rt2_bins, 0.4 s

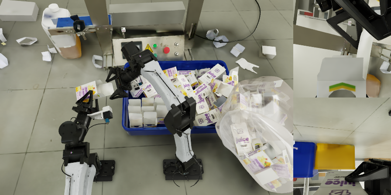R 302 126 272, -21 77 -60, -96 -28 -2, 94. L 262 196 283, 97 -22 12, 8 -18 -98, 43. Camera -87 -17 875, 49 -3 -87, -2 -100 2

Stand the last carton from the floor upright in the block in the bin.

0 128 129 126 128 128 128 90 128 128 128 128 128 128 146
